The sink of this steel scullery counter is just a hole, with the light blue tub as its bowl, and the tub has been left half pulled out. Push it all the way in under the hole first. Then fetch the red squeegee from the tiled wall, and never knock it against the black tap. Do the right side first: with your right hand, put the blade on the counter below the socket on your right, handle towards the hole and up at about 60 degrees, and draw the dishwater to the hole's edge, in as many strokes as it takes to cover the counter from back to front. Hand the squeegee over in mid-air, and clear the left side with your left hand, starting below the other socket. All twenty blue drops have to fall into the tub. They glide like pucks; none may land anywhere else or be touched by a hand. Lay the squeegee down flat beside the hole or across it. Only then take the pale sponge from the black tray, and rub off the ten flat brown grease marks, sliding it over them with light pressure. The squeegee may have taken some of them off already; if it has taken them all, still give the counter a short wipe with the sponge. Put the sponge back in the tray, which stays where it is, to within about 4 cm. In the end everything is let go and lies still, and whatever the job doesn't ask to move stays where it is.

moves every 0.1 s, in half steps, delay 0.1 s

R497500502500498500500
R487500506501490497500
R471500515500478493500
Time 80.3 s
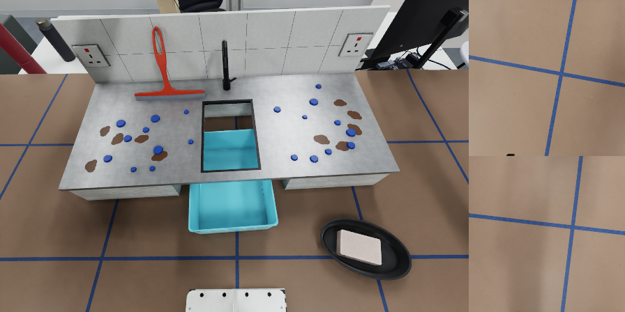C561 R694620333499600503599501512087 L303618336497600502599502516087

R449500525501464487500
R425498536499448481500
R399498544499432477500
R374498549498416472500
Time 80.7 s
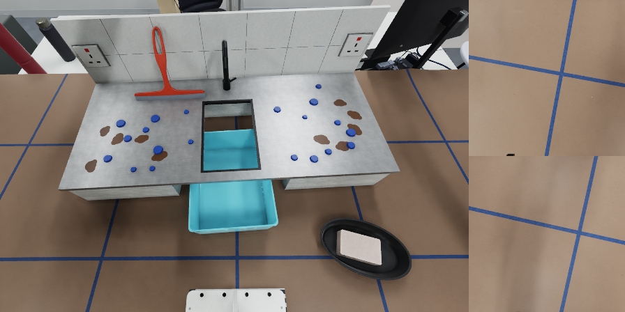C561 R689620336503600503597496525087 L303618336497600502599502516087

R349496555499402470500
R324494554499390467500
R299492550498380465500
R276490544499372462500
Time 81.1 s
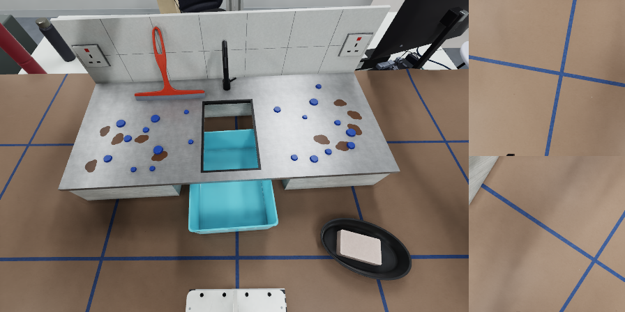C561 R672620342514599505579485560087 L303618336497600502599502516087

R255486534497364461500
R237482522499358460500
R294484510499390470500
R283478498500388468500
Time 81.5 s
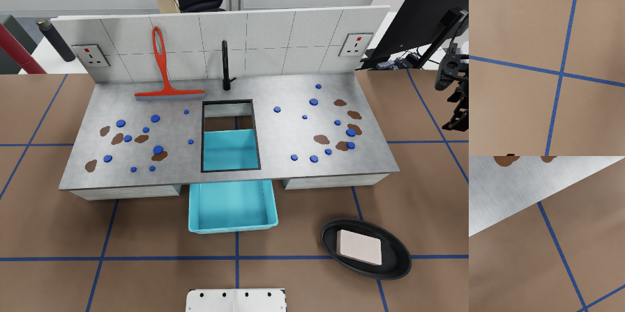C561 R644619347524596516532477592087 L303618336497600502599502516087

R271472484500384468500
R244462469504372466500
R294468471504396473500
R284460456505392472500
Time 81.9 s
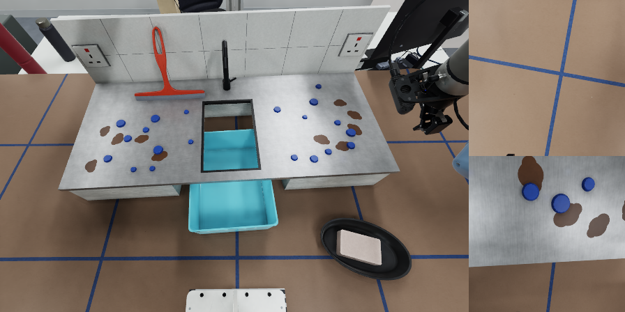C561 R617616346526592528483476595087 L303618336497600502599502516087

R278452443507390471500
R259440427509380467500
R309448436506406474500
R307440426509404474500
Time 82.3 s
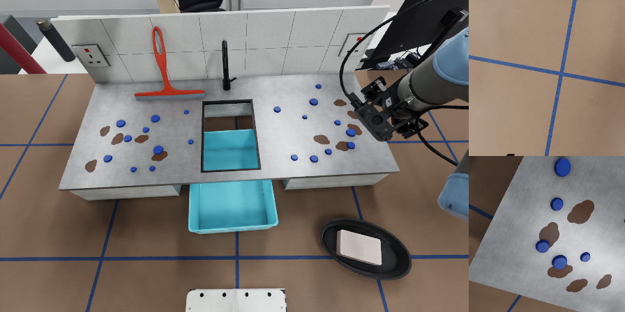C561 R591611340521588542439478576087 L303618336497600502599502516087

R312432415512404475500
R305420403514398474500
R306410393518396473500
R318406389519400475500
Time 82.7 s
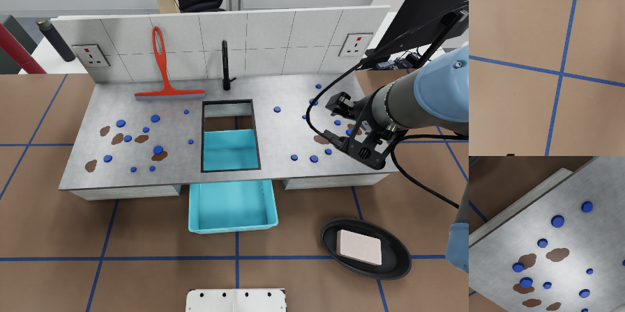C561 R567603330511585552412484544087 L303618336497600502599502516087

R336404391520408477500
R359406395520416479500
R380412405519428482500
R402420417519438485500
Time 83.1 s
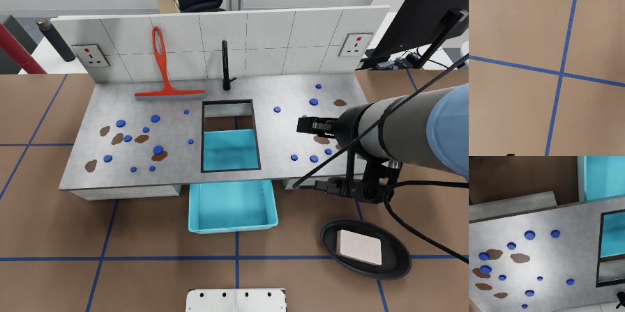C561 R547592317497580560400492505087 L303618336497600502599502516087

R423430429517448489500
R441444446513460491500
R461458461510472493500
R476474475507482496500
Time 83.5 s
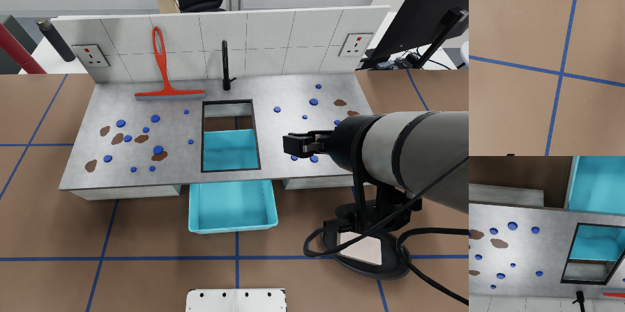C561 R537583308487576564402498482087 L303618336497600502599502516087

R485484486503490498500
R493492493
R495494496
R499496498
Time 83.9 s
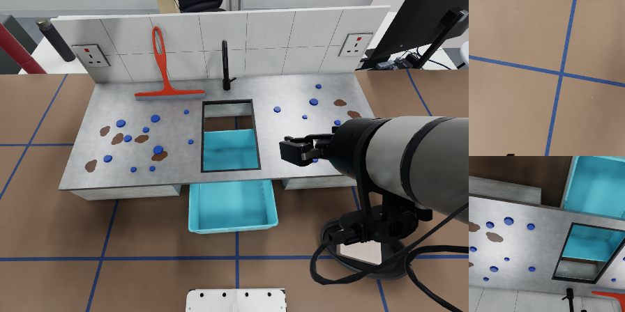C561 R534581306484575565403500476087 L303618336497600502599502516087

hold
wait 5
R487520492496500501500
R456568472482502505500
R417636438462504509500
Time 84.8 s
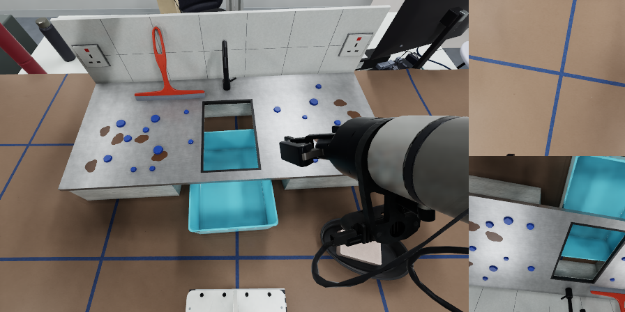C561 R534581306484575564403499476087 L303618336497600502599502516087

R377708397440508512500
R395682409446508510500
R383720378434512509500
R416664405450510505500
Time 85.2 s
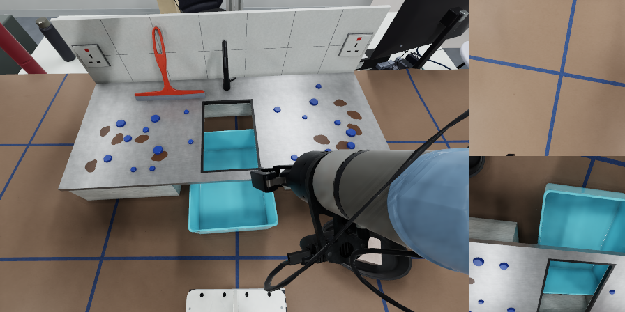C561 R522600296482585549403491479087 L303618336497600502599502516087

R408694379440512504500
R410704360435514503500
R430666386446512503500
R437658383447514500500
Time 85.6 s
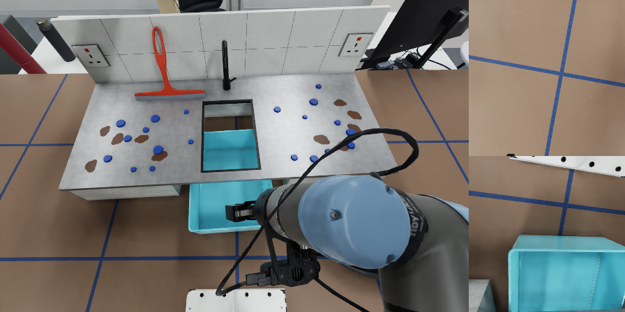C561 R511623283481594528402485487087 L303618336497600502599502516087

R455622405458512499500
R470586431470508499500
R482554456480506499500
R490530475490502500500
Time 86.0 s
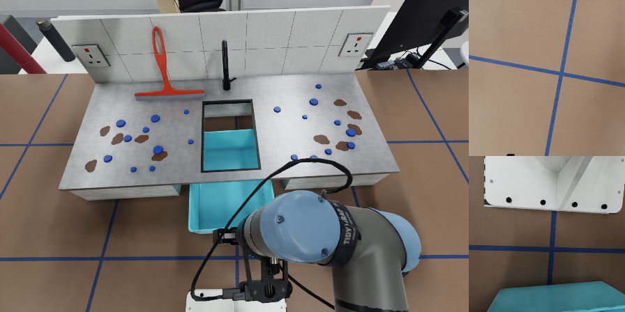C561 R505639271482598511402483495087 L303618336497600502599502516087

R495516489
R498510494
R499506498
R499504498
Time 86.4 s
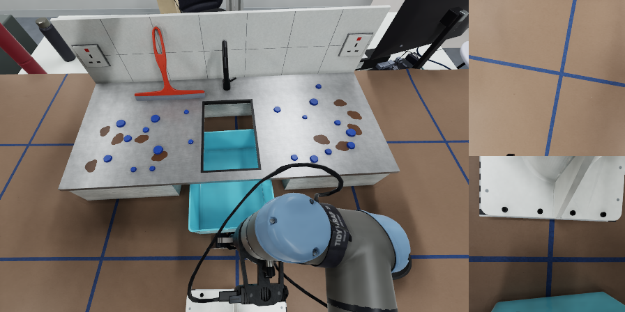C561 R504641269482598508402483496087 L303618336497600502599502516087

hold
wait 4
R501510502 L507500503500504500500
R501522502 L511498505500508500500
R501534502 L517498508500512500500
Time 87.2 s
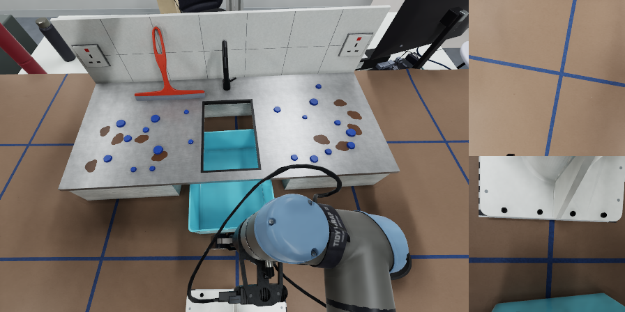C561 R504642268482598508402483496087 L303618336497600502599502516087

R503544501 L521496510501514502500
R503548501 L524496510501514502500
R502540499 L520496508501512502500
R502542499 L524496510501514502500
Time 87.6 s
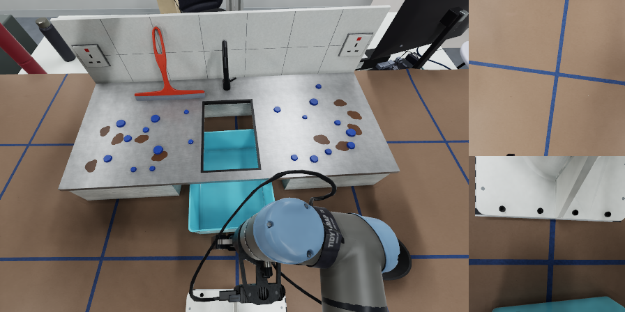C561 R504646269482598508402482496087 L305618336497600502599502511087

R502542499 L528496513499518503500
R503546501 L533494516499522503500
R503550501 L536494517499524503500
R503550501 L538494517499526503500
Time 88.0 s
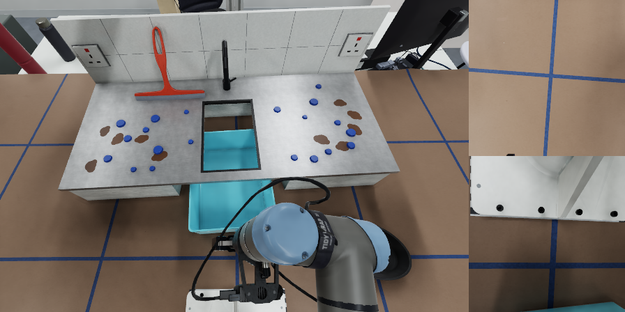C561 R504651269482598508402482496087 L308617338497600503600503504087

R503542501 L532496515501520502500
R503530512504502499500 L535496515501522502500
R502518525510502500500 L537494516501524502500
R502512535514504500500 L538494517501526502500
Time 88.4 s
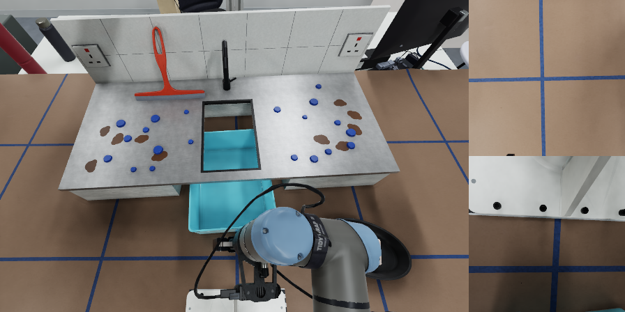C561 R504656269482598509402482496087 L312617339496600503600504495087

R502506542519504499500 L542494520499528503500
R500504546521504498500 L545494520499528503500
R501504548522504500500 L545494520499528503500
R499502549522504500500 L545494520499530503500
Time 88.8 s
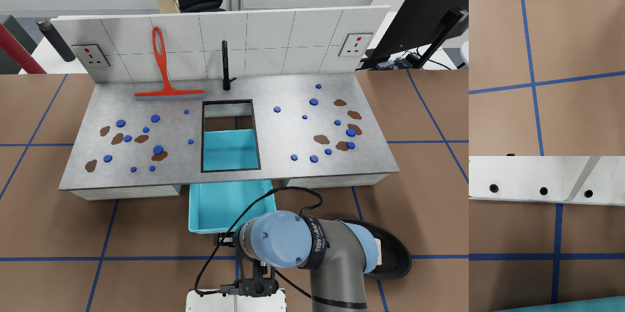C561 R504657274483597516402483496087 L316616342495600503599505484087

R498500550522504500500 L545492520499530503500
R498500547522504500500 L545492520499530503500
R498500550522504500500 L545492520499530503500
R498500550522504500500 L547494519501530504500
